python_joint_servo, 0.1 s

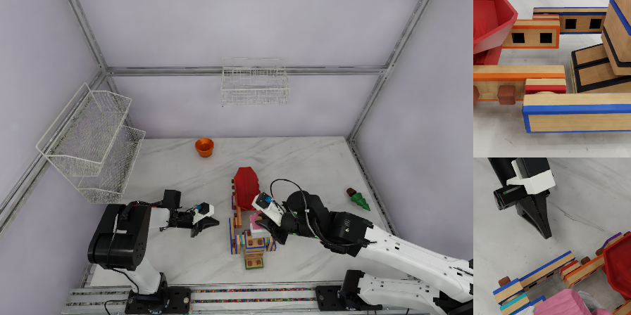R joints 57 60 52 -28 -2 -5, 174 -17 234, 39 69 -60, 89 -46 5, 19. L joints -4 95 31 -5 67 66, 242 129 65, 6 -93 -37, -100 -7 1, 0. Camera -127 62 878, 65 -1 -76, -2 -100 0
right.servo_j([1.000, 1.052, 0.910, -0.494, -0.038, -0.087])
right.gripper.move(0.019)
left.servo_j([-0.067, 1.654, 0.546, -0.090, 1.162, 1.156])
left.gripper.move(0.000)

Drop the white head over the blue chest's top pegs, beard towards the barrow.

right.servo_j([1.021, 1.011, 0.883, -0.404, -0.081, -0.049])
right.gripper.move(0.000)
